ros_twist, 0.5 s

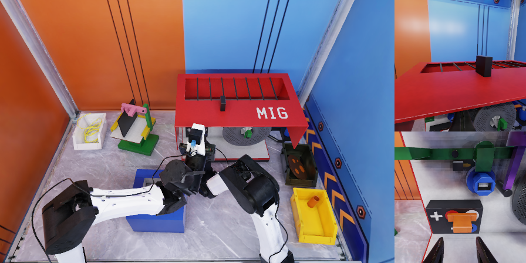R 471 -74 121, 99 1 -10, 1 -100 -1, 40. L 332 -83 355, 93 -24 27, -25 -97 0, 0. Camera -127 -58 873, 65 -1 -76, -1 -100 0

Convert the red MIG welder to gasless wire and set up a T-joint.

right_twist: {linear: {x: 0.054, y: 0.004, z: -0.006}, angular: {x: 0.00, y: 0.00, z: -0.01}}
right_gripper: {position: 0.040}
left_twist: {linear: {x: 0.045, y: -0.001, z: 0.091}, angular: {x: 0.00, y: 0.00, z: 0.00}}
left_gripper: {position: 0.000}
